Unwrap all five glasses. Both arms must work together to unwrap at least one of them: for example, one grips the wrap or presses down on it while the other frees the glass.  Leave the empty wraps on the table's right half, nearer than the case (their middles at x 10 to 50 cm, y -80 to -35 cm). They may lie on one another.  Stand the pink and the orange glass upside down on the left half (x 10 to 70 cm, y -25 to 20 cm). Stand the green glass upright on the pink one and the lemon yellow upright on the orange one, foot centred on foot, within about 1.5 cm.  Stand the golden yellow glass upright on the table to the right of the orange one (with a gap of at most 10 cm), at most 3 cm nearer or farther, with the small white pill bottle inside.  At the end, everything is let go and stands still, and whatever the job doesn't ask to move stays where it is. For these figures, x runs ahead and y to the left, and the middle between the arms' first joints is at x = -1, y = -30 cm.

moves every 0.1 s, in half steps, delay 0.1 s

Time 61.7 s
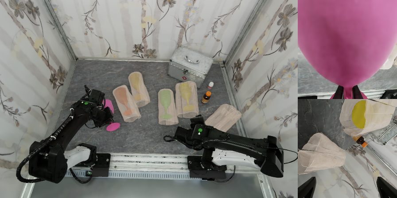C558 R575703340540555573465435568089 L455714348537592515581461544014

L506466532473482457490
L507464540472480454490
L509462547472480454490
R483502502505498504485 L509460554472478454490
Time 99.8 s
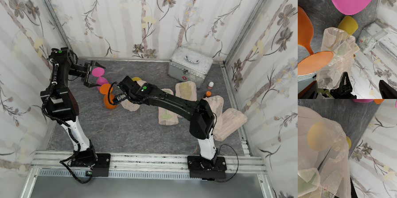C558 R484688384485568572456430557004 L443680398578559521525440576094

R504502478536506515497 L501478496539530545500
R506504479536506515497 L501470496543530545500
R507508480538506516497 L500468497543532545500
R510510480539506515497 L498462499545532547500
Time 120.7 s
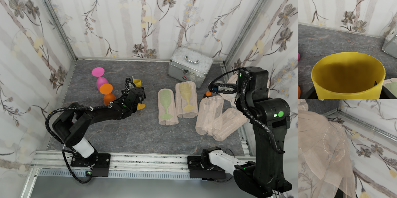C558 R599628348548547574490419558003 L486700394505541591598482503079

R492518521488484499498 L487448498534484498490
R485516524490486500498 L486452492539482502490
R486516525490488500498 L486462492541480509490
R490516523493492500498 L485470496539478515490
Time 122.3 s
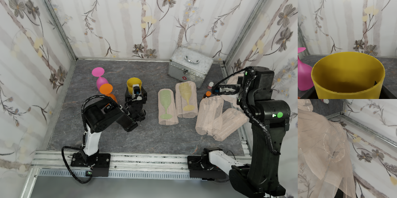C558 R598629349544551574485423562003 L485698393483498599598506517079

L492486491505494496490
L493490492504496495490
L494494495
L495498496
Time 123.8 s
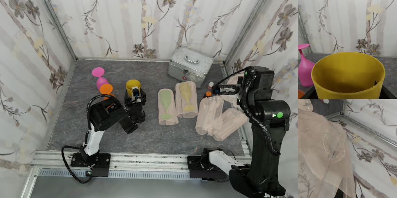C558 R598629349544551574485423562003 L483702392480497598598505520079

L502516501
L502510501
L502510501
L502510501
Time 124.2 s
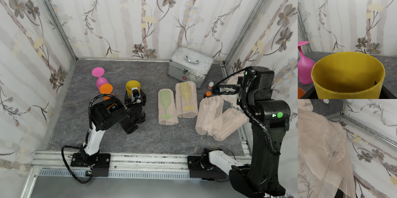C558 R598629349544551574485423562003 L483703392480498598598504520079

L502506501
hold
hold
hold
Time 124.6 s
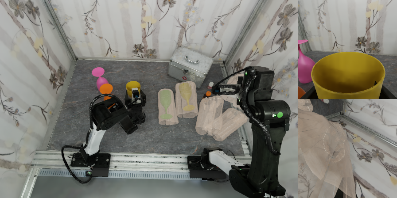C558 R598629349544551574485423562003 L483704392481498598598504519079

hold
hold
R500500500500502500540 L499500502500500500516
R500500500500502500540 L499502504498500499516
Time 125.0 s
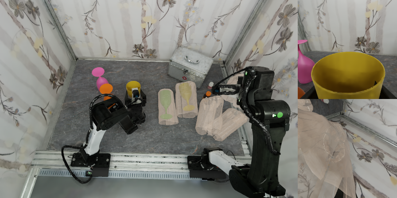C558 R598629349544551574485423562010 L484704392481498598598504519080

R503518502499500502540 L498504509498498499513
R506534505496500502540 L497508510496498499500
R506560515492498507540 L500508510
R502568524494496508521 L500508510495500504500
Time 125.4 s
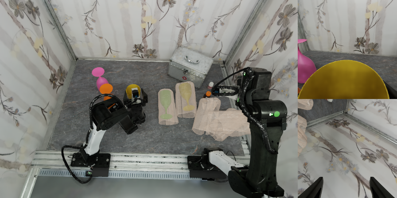C558 R600634349546554571488425565077 L484704392482498598598501519094

R499564527497492508505 L498506509495498504500
R499564532497490508500 L498504509495498504500
R499564534498490509500 L500504507496498505500
R501570536497490510500 L500502507496498505500
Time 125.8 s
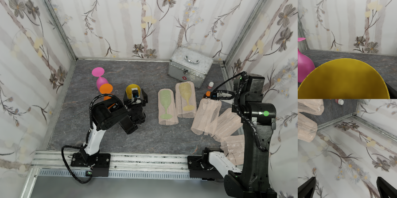C558 R603648350545560566492429570089 L484705392482499598598501518094

R496550532500490507500 L498500506
R496548532500490507500 L499500504
R497554533501490508500
R503566530498492509500 L500496500
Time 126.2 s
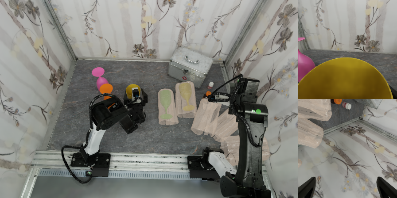C558 R604659353542565563495432573089 L484706393481501598598503519094

R497574523497492508500 L500492500
R490572520500492507500 L500492500
R486558515501492506500 L498492499
R478554503505492504500 L501480496
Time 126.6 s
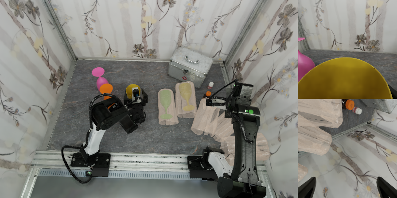C558 R605673354539571559498437577089 L484706393481501598598504519094

R466552492508494503500 L500472493
R469538491508494503500 L500476493
R471538488506498502500 L502470487
R476542489507502500500 L503468482
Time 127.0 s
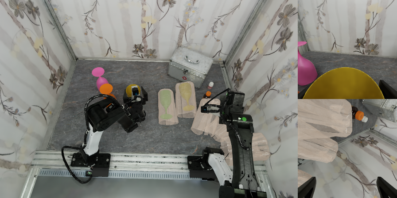C558 R601682352536570561496436577089 L484701393481499598598501519094

R473566489 L502454474
R479574492 L507448465
R487566498504504501500 L509452449493498510500
R489556504506504502500 L507462438488498513500
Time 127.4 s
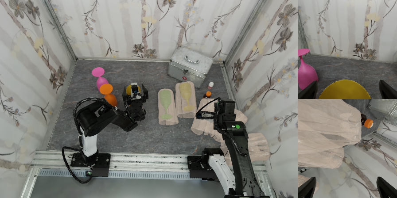C558 R597693349536571561495436577089 L485690390482498598598499518094

R489534504507504500500 L503478427483496520500
R489516502507502500500 L498492420479496524500
R482502491507502500500 L480506417478498526500
R477498477507502500500 L466512416478500526500
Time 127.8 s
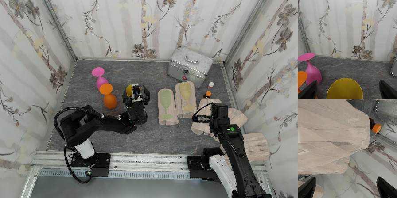C558 R595699348536570561496435576089 L487680379484501599599501516094

R479502474 L464518435482498524500
R483508462 L460518437484500521500
R484510455496508499500 L457522435483502522500
R487508460496506499500 L463522447487502520500
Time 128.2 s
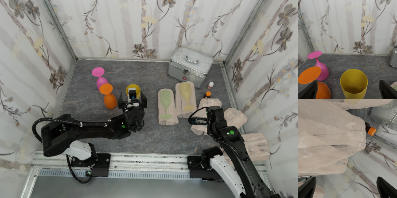C558 R590699345534568565495433574089 L483677369487507599599507512094

R495498461497508498500 L461516445488502519500
R499486462498512499500 L459518444486504522500
R494454468501508498500 L466516439480510523500
R499434474501510498500 L469506444478512519500
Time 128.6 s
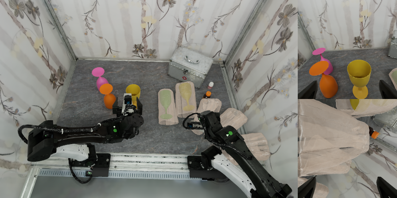C558 R586699340533569564494434575089 L479677360492513599599511506094

R512442481500512497500 L476510462481508518500
R515452484498510496500 L480522470482508521500
R515462484495506494500 L483524472482510521500
R510458487495502494500 L489514474482510517500
